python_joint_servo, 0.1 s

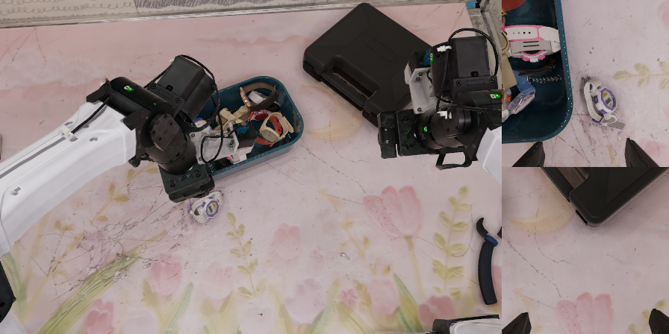R joints 2 80 63 -48 0 0, 328 -291 153, 41 2 -91, 4 -100 0, 88. L joints -38 105 85 -59 4 38, 298 59 119, 9 -19 -98, -97 -25 -4, 59. Camera -20 -24 813, 42 -1 -91, -6 -100 -2
right.servo_j([0.039, 1.397, 1.097, -0.839, -0.004, -0.003])
right.gripper.move(0.088)
left.servo_j([-0.656, 1.840, 1.492, -1.029, 0.076, 0.658])
left.gripper.move(0.059)

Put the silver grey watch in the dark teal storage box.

right.gripper.move(0.089)
left.servo_j([-0.735, 1.565, 1.061, -0.678, -0.009, 0.148])
left.gripper.move(0.065)
